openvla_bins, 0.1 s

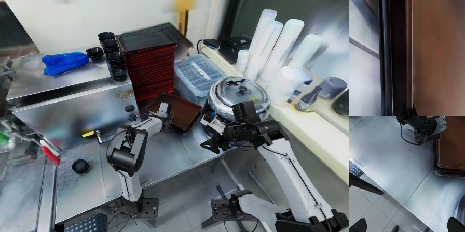R 138 89 630, -63 21 75, 47 -66 58, 86. L -50 30 925, 7 0 100, 42 -91 -2, 2. Camera 829, 2 -65 -76

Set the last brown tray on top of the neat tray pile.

128 128 128 128 128 128 235 129 130 130 128 128 128 0
